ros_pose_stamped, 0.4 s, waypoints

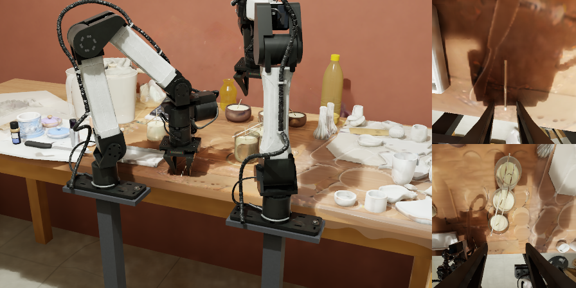R 322 -75 204, 22 -2 -97, -5 -100 1, 60. L 157 82 14, 10 2 -100, 21 -98 0, 35. Camera -957 -442 602, 86 33 -38, 36 -93 0
right_pose: {position: {x: 0.3222, y: -0.0750, z: 0.2041}, orientation: {x: 0.993, y: -0.022, z: 0.112, w: 0.006}}
right_gripper: {position: 0.0597}
left_pose: {position: {x: 0.1572, y: 0.0819, z: 0.0135}, orientation: {x: -0.993, y: -0.106, z: -0.049, w: 0.005}}
left_gripper: {position: 0.0348}

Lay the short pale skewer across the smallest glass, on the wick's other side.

right_pose: {position: {x: 0.3219, y: -0.0757, z: 0.2041}, orientation: {x: 0.993, y: -0.024, z: 0.115, w: 0.009}}
right_gripper: {position: 0.0595}
left_pose: {position: {x: 0.1564, y: 0.0835, z: 0.0223}, orientation: {x: -0.994, y: -0.102, z: -0.043, w: 0.009}}
left_gripper: {position: 0.0000}
